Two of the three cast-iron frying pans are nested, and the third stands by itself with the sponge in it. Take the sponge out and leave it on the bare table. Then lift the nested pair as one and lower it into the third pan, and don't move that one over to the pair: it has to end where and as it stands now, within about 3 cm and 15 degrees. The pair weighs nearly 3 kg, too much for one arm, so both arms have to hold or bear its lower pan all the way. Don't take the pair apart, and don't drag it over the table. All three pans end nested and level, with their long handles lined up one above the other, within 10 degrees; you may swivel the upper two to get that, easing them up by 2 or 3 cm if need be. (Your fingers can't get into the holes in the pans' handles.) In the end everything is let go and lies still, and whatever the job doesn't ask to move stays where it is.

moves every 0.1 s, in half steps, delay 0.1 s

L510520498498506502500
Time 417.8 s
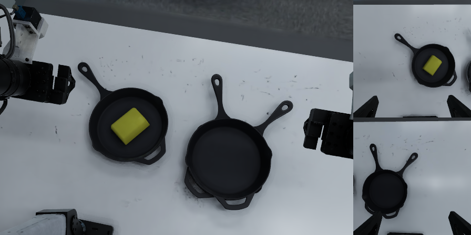C570 R573629290510589545598498482095 L438628317507590542598500482095

L522540498494514503500
L544580496489528506500
L562604495488542510500
L575624497488550512500
L577626500492554512500
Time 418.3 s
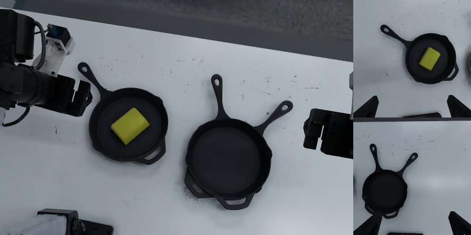C570 R573629290510589545598498482095 L445643315510595531595500469095

L574628507494554511500
L573632513494554511500
L570636518494552511500
L565638521494550509500
L547610522499538506495
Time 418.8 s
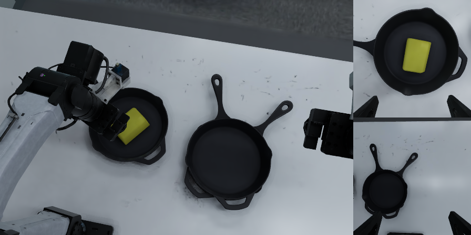C570 R573629290510589545598498482095 L462675313511598514577500436095

L531586525503528504495
L518544521506518501500
L513520514506512499500
L507506505502508500500
L504506497500506500500
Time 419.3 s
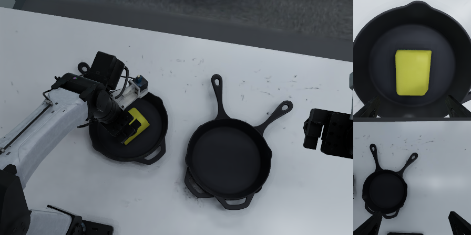C570 R573629290510589545598498482095 L465685317511598514570502429090

L503508493498506500500
L503508491
L502508489496504501500
L502508487494504501500
L502508489494504501500
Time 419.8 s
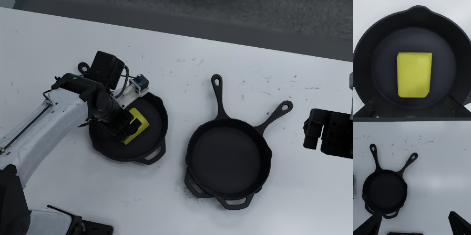C570 R573629290510589545598498482095 L466685318512598515569503428090

L502508489496504501500
L502508489496504501500
L502508489496504501500
L502508487494504501500
L502508487494504501500
L502508487494504501500
L502508487494504501500
L502508487494504501500
L500506490
L500504490
L501502492
L501502494
L501502496
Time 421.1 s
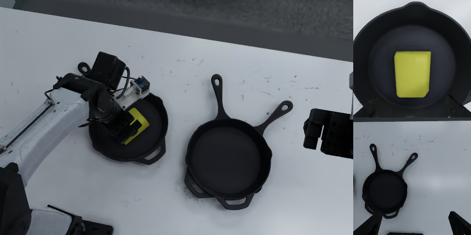C570 R573629290510589545598498482095 L466686317511598513568502427090

L501500496
L501500496
L501500496
L504522501
L510544508500502500500
L512566512
L516572520
L515556526508502497500
L515542530509500496500
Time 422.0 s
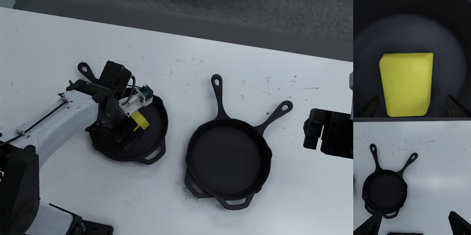C570 R573629290510589545598498482095 L466697315509599509567500426090

L513522528509500496500
L512512522509500496500
L507504517508498497460
L504502511506498497460
L503502506502498498460
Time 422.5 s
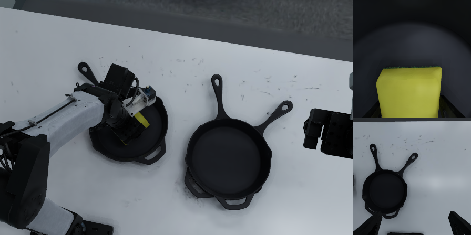C570 R573629290510589545598498482095 L468701318511599512567502426066

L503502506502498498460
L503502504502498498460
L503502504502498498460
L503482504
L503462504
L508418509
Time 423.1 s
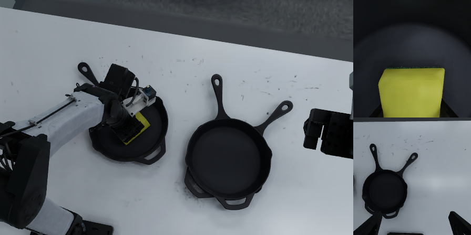C570 R573629290510589545598498482095 L468701318510599512567502426060

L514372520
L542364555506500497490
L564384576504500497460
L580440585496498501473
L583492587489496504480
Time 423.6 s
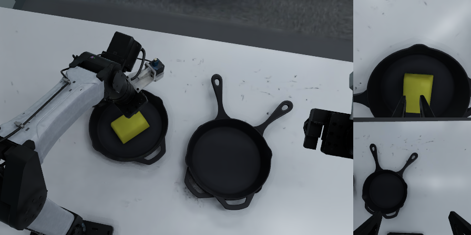C570 R573629290510589545598498482095 L479679332514598517564504423007

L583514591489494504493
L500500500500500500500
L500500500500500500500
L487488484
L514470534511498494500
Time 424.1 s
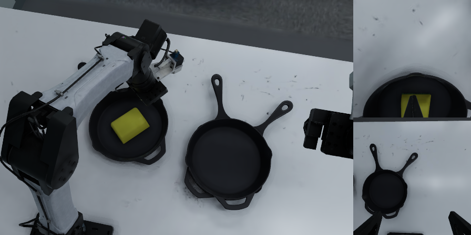C570 R573629290510589545598498482095 L485685336510599508563500422000

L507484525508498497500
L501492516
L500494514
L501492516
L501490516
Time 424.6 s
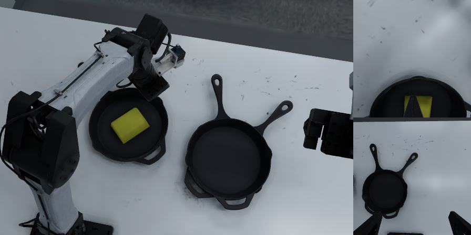C570 R573629290510589545598498482095 L486683338512599511563501422000

L501492516
L491492506504498497514
L481494497506498497510
L464496478506498497530
L451490462508500497521
L443476464513500494535
L441472468517500491523
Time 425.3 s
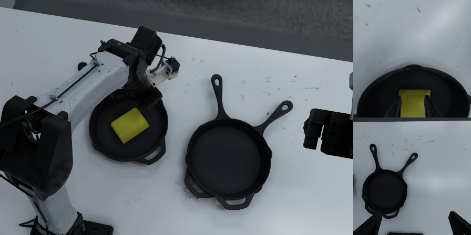C570 R573629290510589545598498482095 L481687330510599507562500422038

L441480468517500491535
L443490465515500493523
L458518479513500494524
L474544490513502494512
L494556511511500494505
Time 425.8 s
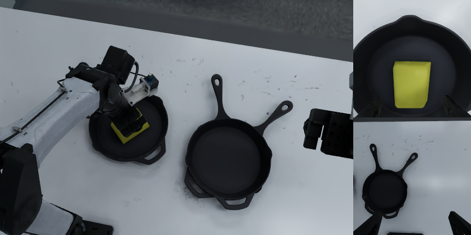C570 R573629290510589545598498482095 L469689319511599510562501422087

L507556525511500494500
L513540540513498494500
L515538536511498494500
L509520527509498494500
L506506521509498496500
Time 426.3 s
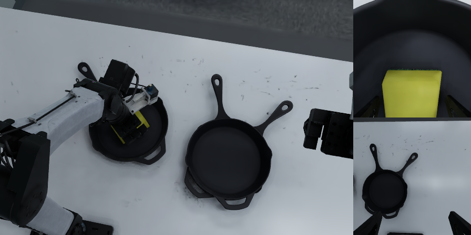C570 R573629290510589545598498482095 L469700320512599512561502421089

L503498518508498497500
L502496514506498497500
L500498510
L499498508
L499498508
